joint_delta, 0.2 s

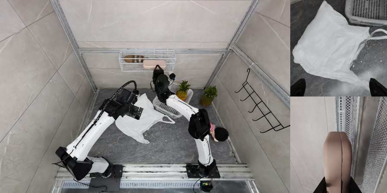R joints 35 125 110 27 34 83, 572 -22 393, 98 1 18, 18 2 -98, 31. L joints -32 78 88 -65 -5 -6, 287 135 288, 51 -24 -83, -43 -90 0, 92. Camera -120 68 897, 65 0 -76, 0 -100 1

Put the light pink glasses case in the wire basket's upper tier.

R493509503476498499469 L500500500500500500501
